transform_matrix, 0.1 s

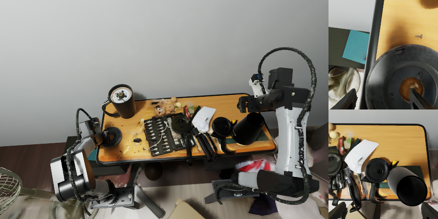R 280 -345 311, 48 1 -88, 1 -100 -1, 93. L 312 381 27, 50 7 -86, 13 -99 0, 69. Camera -103 29 923, 54 -1 -84, -7 -100 -3
right matrix: 0.876 0.013 0.481 0.280 0.009 -1.000 0.011 -0.345 0.482 -0.005 -0.876 0.311; gripper: 0.093
left matrix: 0.856 0.131 0.500 0.312 0.113 -0.991 0.066 0.381 0.504 0.000 -0.864 0.027; gripper: 0.069

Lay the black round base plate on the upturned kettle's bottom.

right matrix: 0.876 0.013 0.482 0.280 0.009 -1.000 0.011 -0.345 0.482 -0.005 -0.876 0.311
left matrix: 0.851 0.120 0.512 0.316 0.102 -0.993 0.063 0.381 0.515 -0.001 -0.857 0.019; gripper: 0.068
